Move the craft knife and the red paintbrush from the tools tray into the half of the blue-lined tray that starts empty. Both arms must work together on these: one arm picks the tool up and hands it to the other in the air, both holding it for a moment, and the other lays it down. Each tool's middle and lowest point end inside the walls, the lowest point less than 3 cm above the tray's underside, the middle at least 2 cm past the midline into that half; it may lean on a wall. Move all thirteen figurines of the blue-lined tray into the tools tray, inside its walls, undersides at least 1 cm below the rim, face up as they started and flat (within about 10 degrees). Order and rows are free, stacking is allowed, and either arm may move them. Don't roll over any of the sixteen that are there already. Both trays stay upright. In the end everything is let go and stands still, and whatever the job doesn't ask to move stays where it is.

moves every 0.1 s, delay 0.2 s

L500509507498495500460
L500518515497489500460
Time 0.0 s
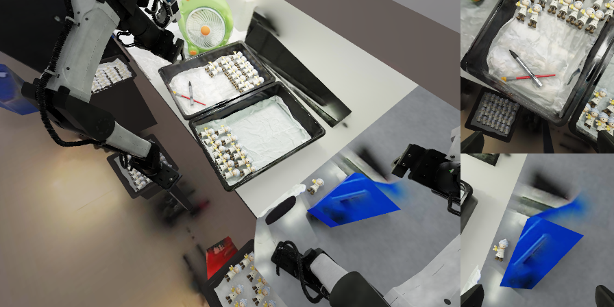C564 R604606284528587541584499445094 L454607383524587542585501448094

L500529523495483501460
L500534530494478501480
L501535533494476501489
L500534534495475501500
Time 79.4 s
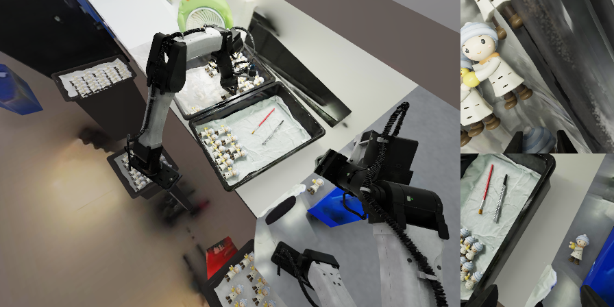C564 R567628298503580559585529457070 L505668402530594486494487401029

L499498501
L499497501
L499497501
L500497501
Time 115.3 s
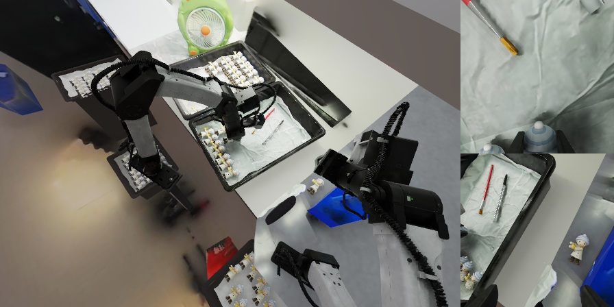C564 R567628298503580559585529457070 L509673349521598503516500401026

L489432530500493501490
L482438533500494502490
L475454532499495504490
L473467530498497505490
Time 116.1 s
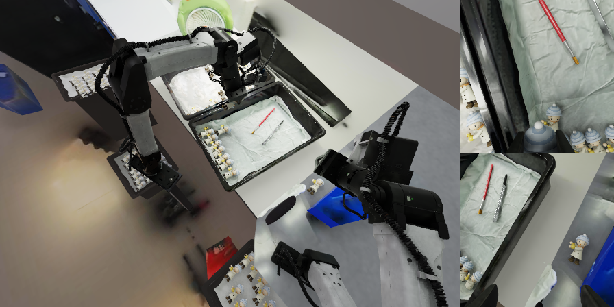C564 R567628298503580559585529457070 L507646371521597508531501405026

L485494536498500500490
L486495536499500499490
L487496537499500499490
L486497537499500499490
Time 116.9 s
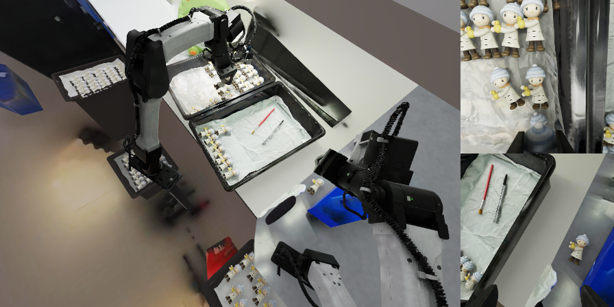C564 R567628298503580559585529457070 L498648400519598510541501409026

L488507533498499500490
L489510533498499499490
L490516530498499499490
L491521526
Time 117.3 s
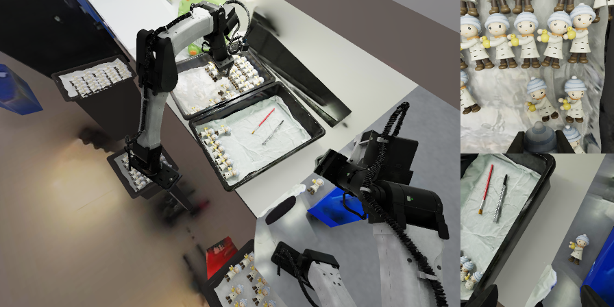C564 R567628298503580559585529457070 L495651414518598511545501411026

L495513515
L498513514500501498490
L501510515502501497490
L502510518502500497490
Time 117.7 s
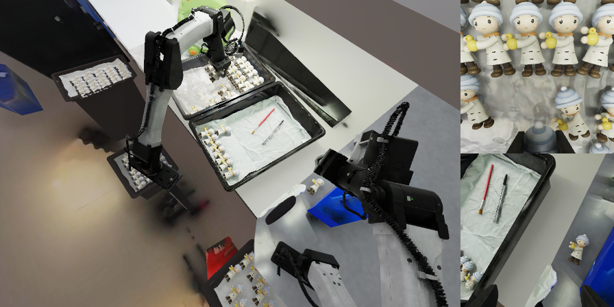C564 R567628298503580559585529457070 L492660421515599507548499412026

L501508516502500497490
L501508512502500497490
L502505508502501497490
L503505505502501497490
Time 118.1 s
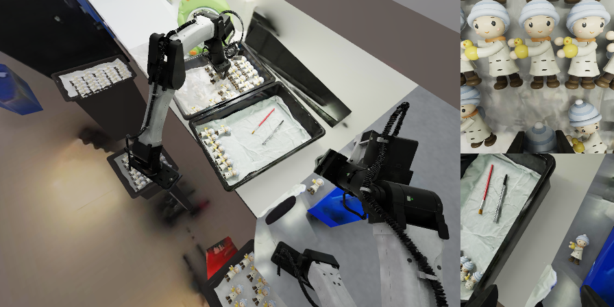C564 R567628298503580559585529457070 L492665424515599507549499413026

L501509502
L500511500
L501509501
L501507502
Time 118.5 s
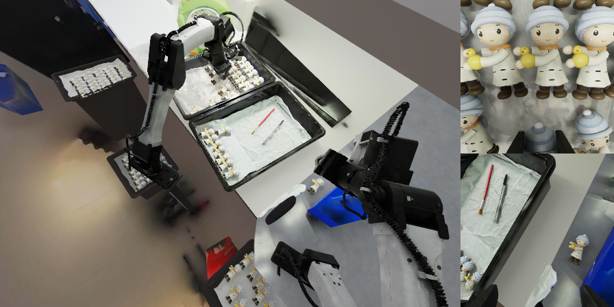C564 R567628298503580559585529457070 L492668425516598509550500413026

L501507501
L500505500
L500503500
hold
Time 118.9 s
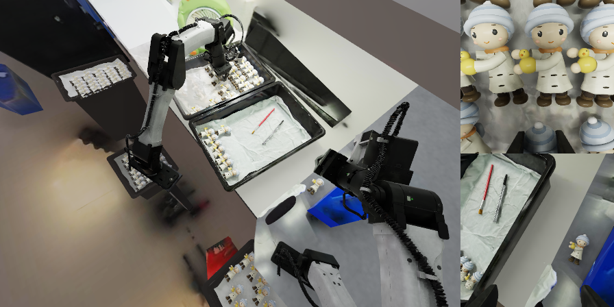C564 R567628298503580559585529457070 L492670426516598510550500413026

hold
hold
L500501499499501498514
L500501499499501499510
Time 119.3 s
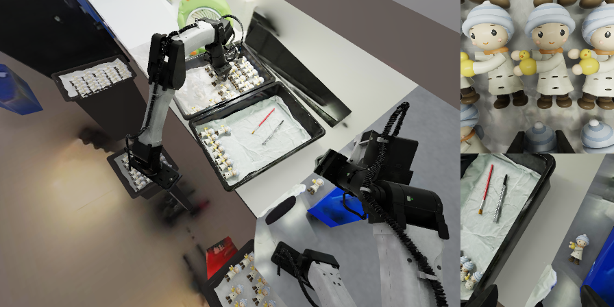C564 R567628298503580559585529457070 L492670426516598510550500413026

L499501499500501499507
hold
hold
L500495501
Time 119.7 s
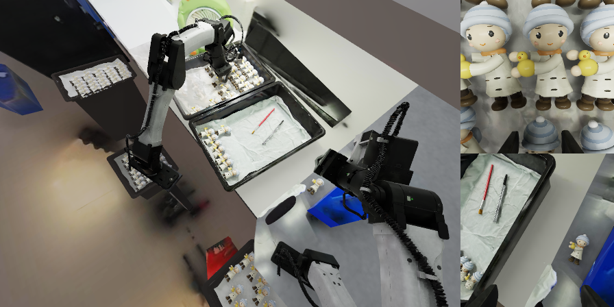C564 R567628298503580559585529457070 L492671425517598509549499413036

L500483501
L498471500
L497452494501502500506
L496437488502503501506
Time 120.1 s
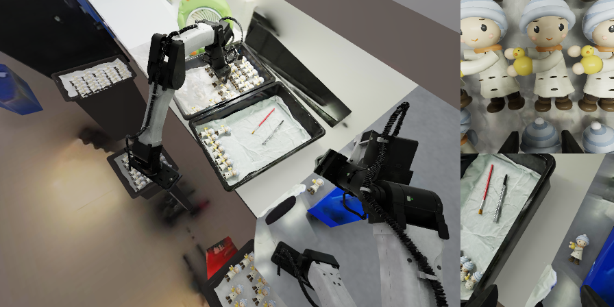C564 R567628298503580559585529457070 L492672425517598508549499413036

L497436473501505504500
L499438459500507506500
L502447450500507506500
L506456448502507506500
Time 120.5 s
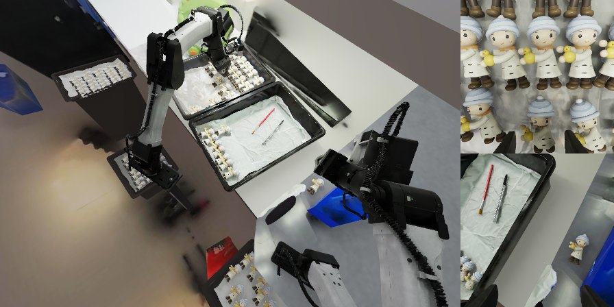C564 R567628298503580559585529457070 L492660424518598509547500412041

L504469447502507507500
L500481448502506509500
L500489451503505510500
L501492454504505509500
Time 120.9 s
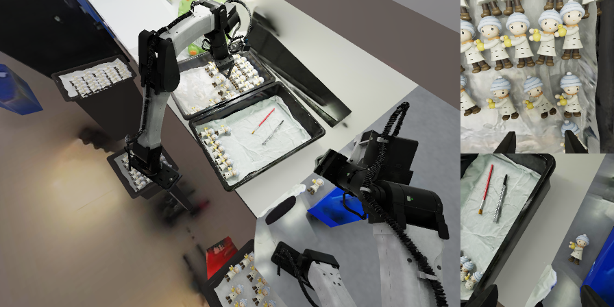C564 R567628298503580559585529457070 L496649409517598507538500407041

L503491458506504507500
L504490461507503506500
L504491462508502505500
L505493462508502505500
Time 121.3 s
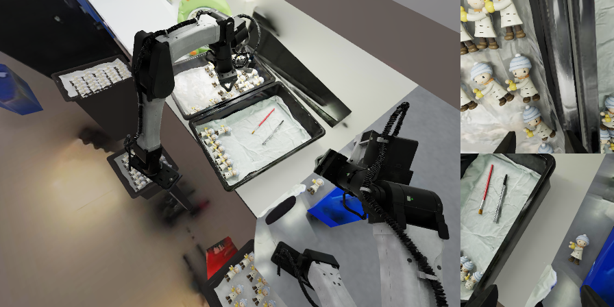C564 R567628298503580559585529457070 L498651392509600503528500404041

L503496462508503505500
L503497463508503505500
L501500464508502504500
L500503466508501503500
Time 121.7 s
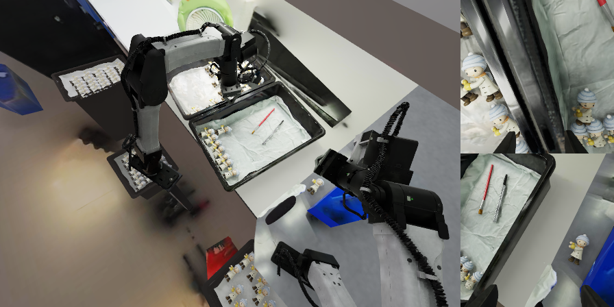C564 R567628298503580559585529457070 L501652377505600504520503402041

L498508470507500503500
L496510477507499502500
L496508486508498501500
L496507492508498501500
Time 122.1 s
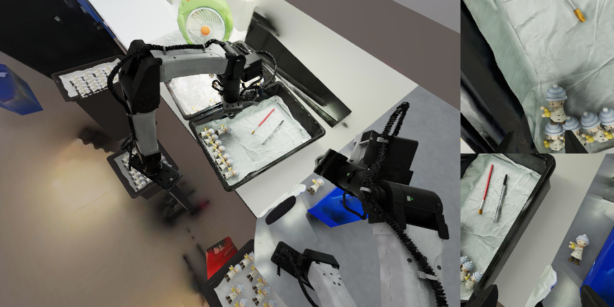C564 R567628298503580559585529457070 L501657364500600504514504401041

L498505497508498500500
L499504498508499500500
L498502499507499500500
L498500500507499499500
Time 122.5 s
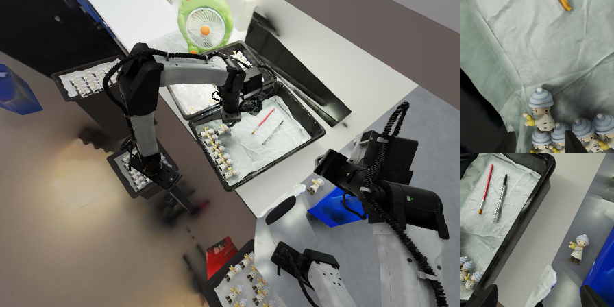C564 R567628298503580559585529457070 L500663359498600505512505401041

L498498501507498499500
L498496501507498500500
L499496502507498500500
L498498503507498500500
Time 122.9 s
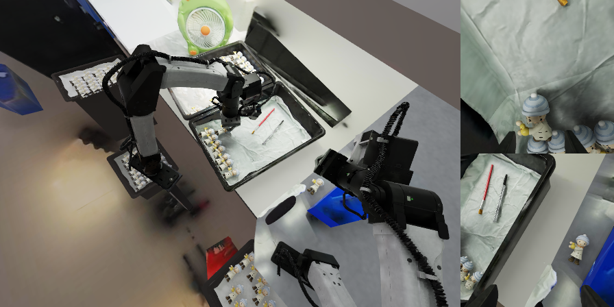C564 R567628298503580559585529457070 L499667357498600505512505401041

L496499504506498500500
L496497504506498500500
L498494504506498500500
L498492504506498500500
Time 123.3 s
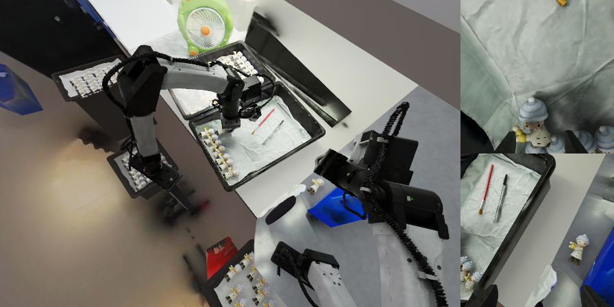C564 R567628298503580559585529457070 L500669357499600506512506401041

L497492504506498500500
L497492504506498501500
L496492504506498501500
L497492503505499501500
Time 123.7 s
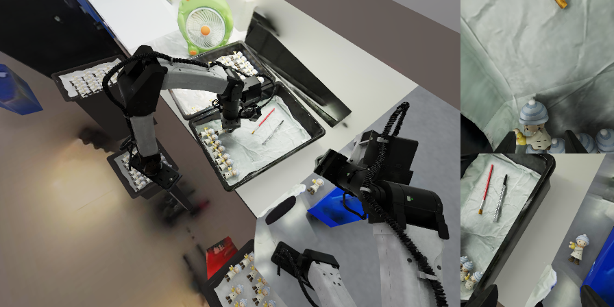C564 R567628298503580559585529457070 L500669357499600507512507401041

L497494502503499500500
L497497500
L497500499
L498501499
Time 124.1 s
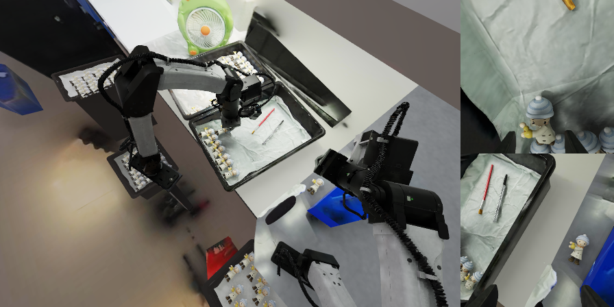C564 R567628298503580559585529457070 L500667358500599511513511401041

L498501498
L498501498
L499501498
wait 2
L497506499
L495512500
L496519501
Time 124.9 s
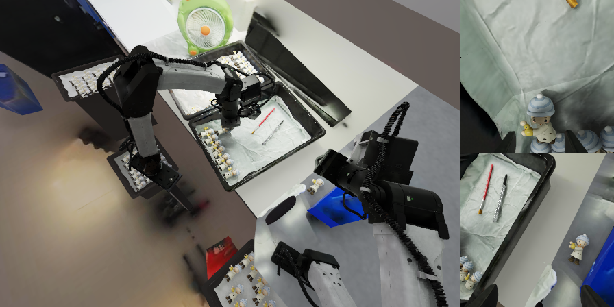C564 R567628298503580559585529457070 L499667358499599512513512402041

L501522505
L507523508501501497500
L509525509501501497500
L509521509
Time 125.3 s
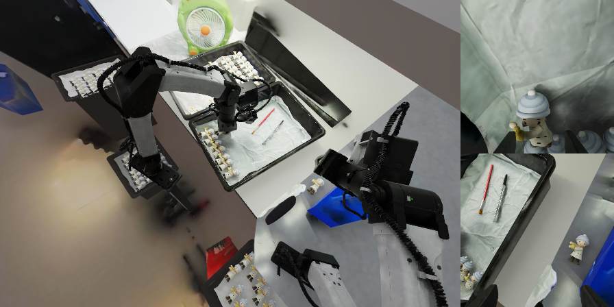C564 R567628298503580559585529457070 L496672357496599510513510401041

L507517508
L506512507
L505510507
L504509506
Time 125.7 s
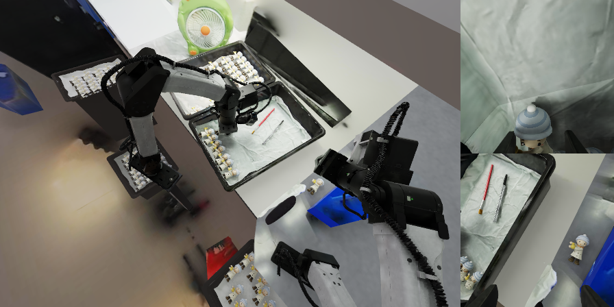C564 R567628298503580559585529457070 L497675357497599511513511401041

L503509506
L503508504500501500474
L502505503500501499474
L502502501500501499485
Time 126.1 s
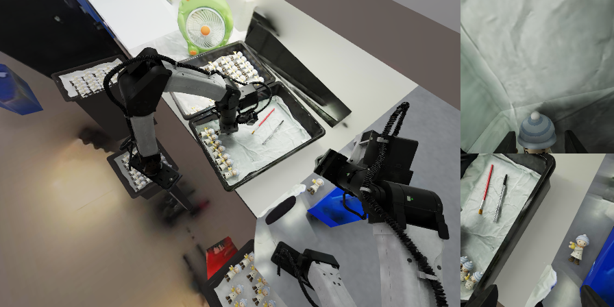C564 R567628298503580559585529457070 L498676358498599511513511402035

L501502500500500500489
L500502500500500500489
L500502500500500500489
L505497504
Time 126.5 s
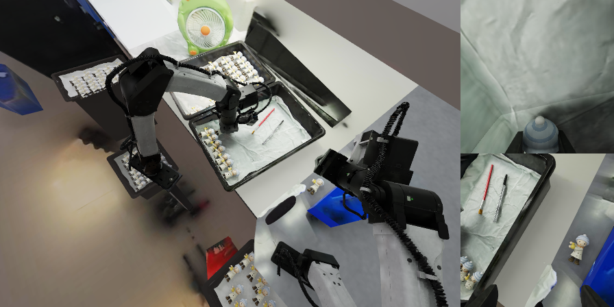C564 R567628298503580559585529457070 L498677358498599511512511401027

L509492509
L510479509
L510465508
L512446501500495499490
L513434494499492501490
L503431500499487501490
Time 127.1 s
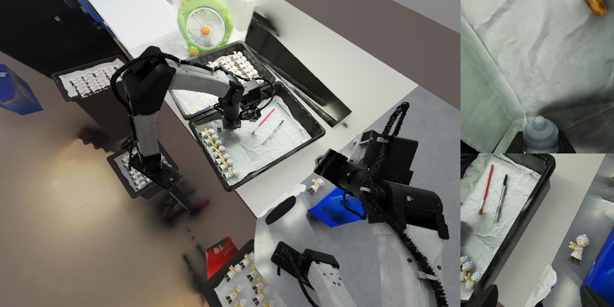C564 R567628298503580559585529457070 L501673362499599512513512401027

L490436505498483503490
L473454512496483506490
L464465519496483507490
L461476524496484506490
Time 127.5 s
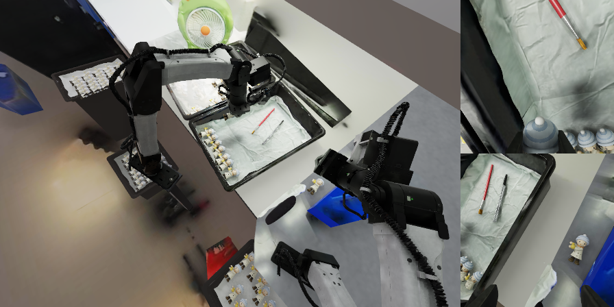C564 R567628298503580559585529457070 L507654366503599514522513403027

L463480524496485505490
L468482526497487503490
L471484528498488502490
L474489530499489502490
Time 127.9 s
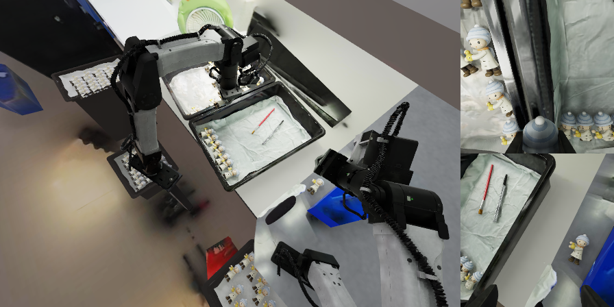C564 R567628298503580559585529457070 L496648376497599512537512408027

L476494531499491502490
L479500531499491502490
L480505530499491501490
L483511528499491500490
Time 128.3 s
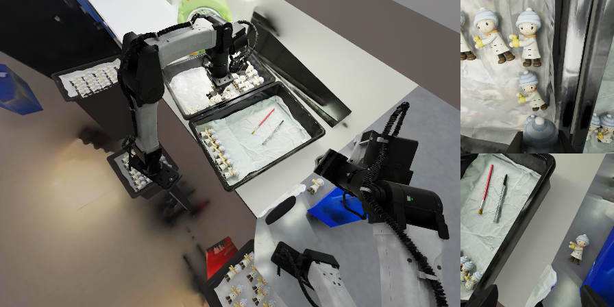C564 R567628298503580559585529457070 L488649388495599510550511414027

L486515528501492499490
L491521526502492499490
L493524522502493499490
L495520513501495499490
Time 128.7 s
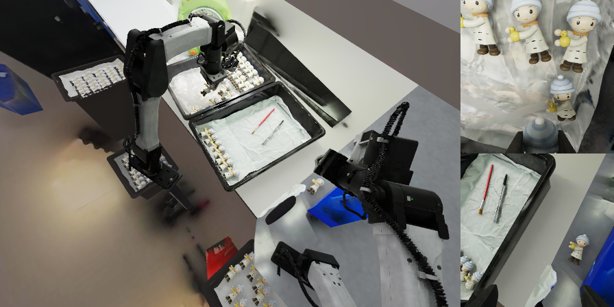C564 R567628298503580559585529457070 L481655398492599508558511419027

L497518509501495499490
L499514508502496499490
L500514507502496499490
L499513505501496499490
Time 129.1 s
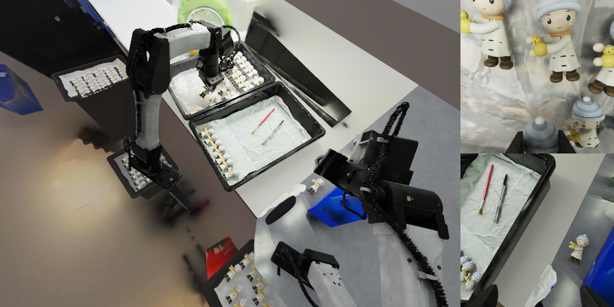C564 R567628298503580559585529457070 L479663403492599507562511422027

L499510504501496500490
L500505504501497499490
L501504502
L501505500
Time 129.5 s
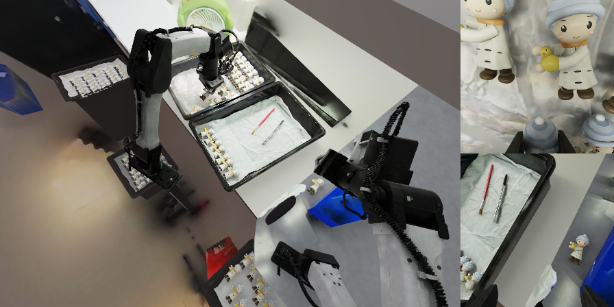C564 R567628298503580559585529457070 L479668404492599508563511423027

L502506498
L502506498
L502504498
L503502498
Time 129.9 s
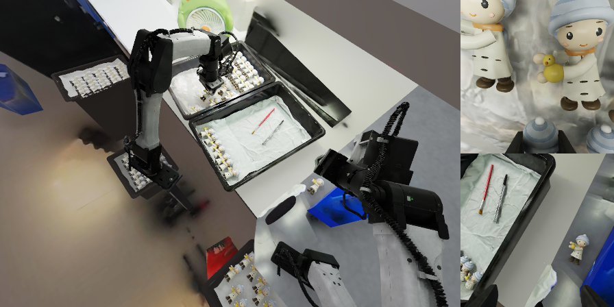C564 R567628298503580559585529457070 L479670405493599509563511423027

L503499498
L502498498
L502498497
L502498497
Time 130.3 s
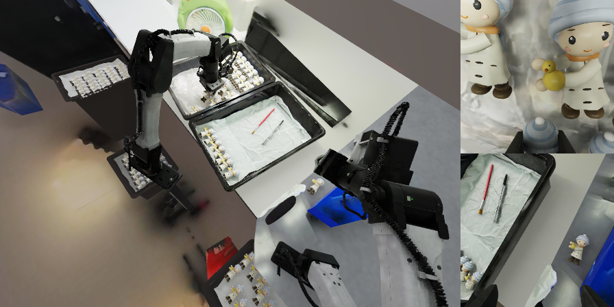C564 R567628298503580559585529457070 L479671405493599509563511423027

L501498497
L500498498
L500498498
L500498498
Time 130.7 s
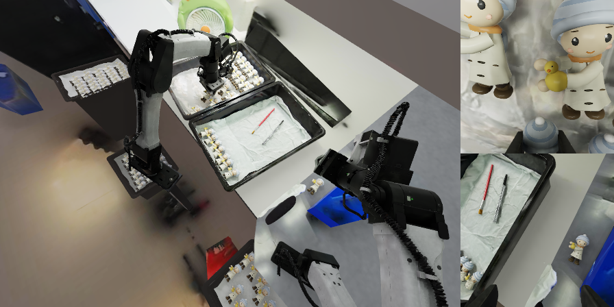C564 R567628298503580559585529457070 L479671405493599509565511425027

L500498498
L500498498
L500498498
L500498499
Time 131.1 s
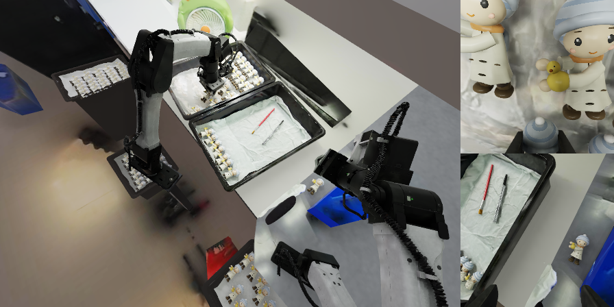C564 R567628298503580559585529457070 L479671405493599509566511425027

L500498499
L501498500
L502498501
L502498502
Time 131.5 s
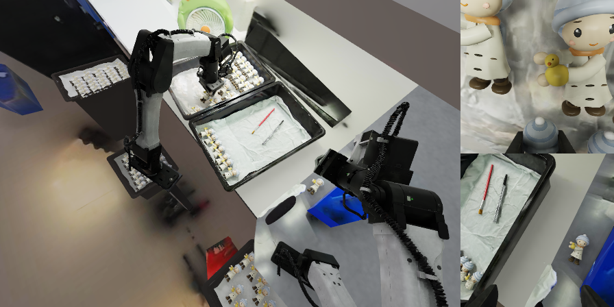C564 R567628298503580559585529457070 L478671404492599508566511425026

L502498502
L501498502
L501499501
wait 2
L501499501500500500514
L500499501500500500510
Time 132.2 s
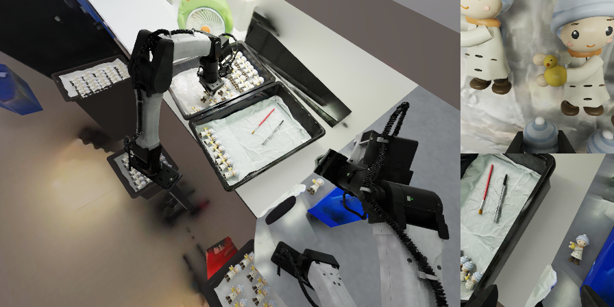C564 R567628298503580559585529457070 L478671404492599508565511425026

L500499501500500500507
hold
L499502499
hold
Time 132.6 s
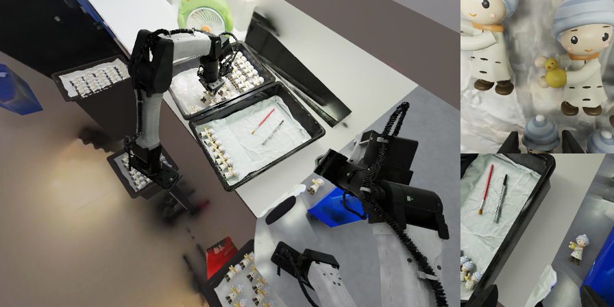C564 R567628298503580559585529457070 L479671405493599509565511425037

L500490498
L500478498
L501460493500502500500
L502447487500503499500
L503447473499505499500
L505446464499505498500
